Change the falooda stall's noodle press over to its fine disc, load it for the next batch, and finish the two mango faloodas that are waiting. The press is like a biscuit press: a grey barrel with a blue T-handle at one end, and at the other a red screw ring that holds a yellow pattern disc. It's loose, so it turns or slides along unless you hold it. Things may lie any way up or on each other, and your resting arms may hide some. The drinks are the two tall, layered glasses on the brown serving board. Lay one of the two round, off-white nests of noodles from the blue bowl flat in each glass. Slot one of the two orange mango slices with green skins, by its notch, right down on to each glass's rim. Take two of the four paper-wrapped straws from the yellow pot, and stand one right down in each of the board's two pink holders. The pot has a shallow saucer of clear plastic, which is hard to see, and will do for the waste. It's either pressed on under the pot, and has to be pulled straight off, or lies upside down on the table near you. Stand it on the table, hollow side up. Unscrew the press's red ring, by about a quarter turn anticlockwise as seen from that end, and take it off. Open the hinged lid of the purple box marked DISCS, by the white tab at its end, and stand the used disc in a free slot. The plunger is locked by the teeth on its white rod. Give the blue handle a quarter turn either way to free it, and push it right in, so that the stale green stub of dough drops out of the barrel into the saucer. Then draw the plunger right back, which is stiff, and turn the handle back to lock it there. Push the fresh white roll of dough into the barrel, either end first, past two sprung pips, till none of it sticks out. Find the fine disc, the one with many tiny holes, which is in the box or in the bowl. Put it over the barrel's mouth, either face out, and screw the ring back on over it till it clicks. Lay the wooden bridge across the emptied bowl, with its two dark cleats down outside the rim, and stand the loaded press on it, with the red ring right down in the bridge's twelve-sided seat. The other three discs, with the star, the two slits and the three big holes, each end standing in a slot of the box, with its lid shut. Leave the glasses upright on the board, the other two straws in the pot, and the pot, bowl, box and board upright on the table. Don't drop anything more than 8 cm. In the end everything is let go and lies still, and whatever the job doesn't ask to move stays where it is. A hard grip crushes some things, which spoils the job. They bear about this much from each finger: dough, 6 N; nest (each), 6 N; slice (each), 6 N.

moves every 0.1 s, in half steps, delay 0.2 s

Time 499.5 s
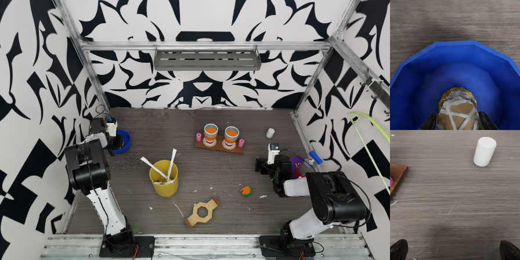C551 R593715380504552585600495498091 L405715402500583555600499503039

L594342577527516509500
L613354578527518507500
L623388569522516505500
L626410562518514503500
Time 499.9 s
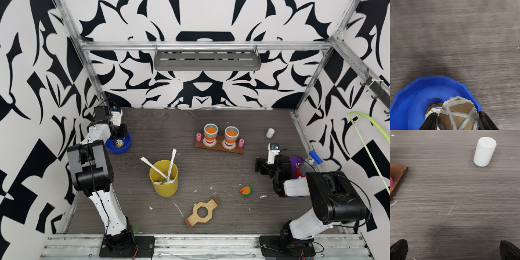C551 R593715380504552585600495498091 L416700410503579561600501493039

L632428558515512500500
L635446555513512499500
L638464547510512497500
L640474539508512497500
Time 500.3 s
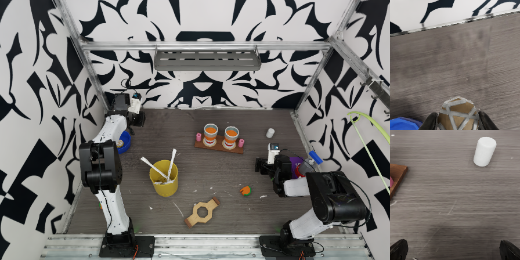C551 R593715380504552585600495498091 L440687420512573567598504479039

L643468532510512497500
L642460527512512496500
L645458520513512494500
L646460513513512494500
